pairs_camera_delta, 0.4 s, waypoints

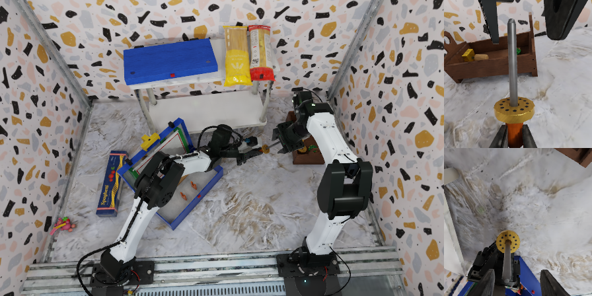R 202 -9 956, -35 37 86, 37 90 -24, 47. L 146 12 1031, 95 2 31, 10 93 -36, 15. Camera 949, 0 -53 -85

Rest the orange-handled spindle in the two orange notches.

R: position x=+46 y=-32 z=-33 rotation rx=-0.1 ry=+9.7 rz=+1.3 | L: position x=+0 y=-1 z=-2 rotation rx=+0.1 ry=+0.4 rz=+0.3 grip=-15
